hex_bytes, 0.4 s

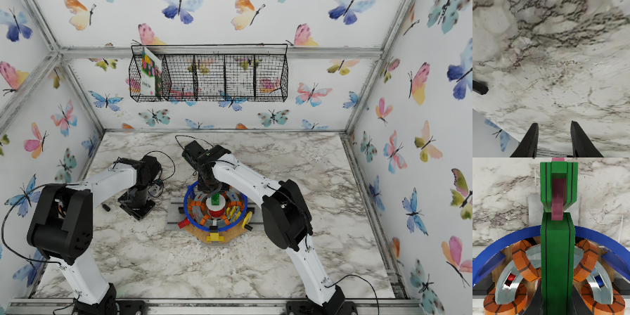R -69 774 491, 2 95 30, 100 -2 0, 22. L -341 819 410, -30 95 -7, 84 23 -49, 35. Camera 883, 0 78 63, 100 0 0

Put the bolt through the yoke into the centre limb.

800800800800800800CCE82F7708C39099394D7A13
